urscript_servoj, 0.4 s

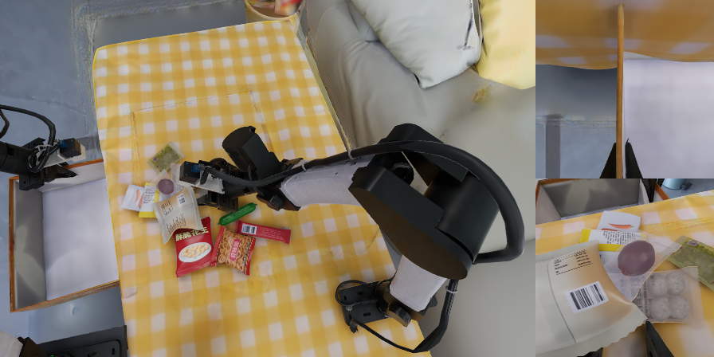R joints 39 116 51 20 -33 -28, 285 45 15, 11 81 -58, 99 -14 -1, 34. L joints 14 135 88 -47 25 99, 409 341 -50, 5 -42 -91, -99 -10 0, 4. Camera 90 -17 612, 32 -15 -93, -19 -98 9
servoj([0.6870, 2.0270, 0.8849, 0.3573, -0.5841, -0.4841]) # right
rq_move(160) # right
servoj([0.2528, 2.3484, 1.5314, -0.8246, 0.4411, 1.7350]) # left
rq_move(245) # left

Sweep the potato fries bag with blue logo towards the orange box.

servoj([0.7003, 2.0516, 0.9233, 0.3524, -0.5502, -0.4639]) # right
rq_move(255) # left
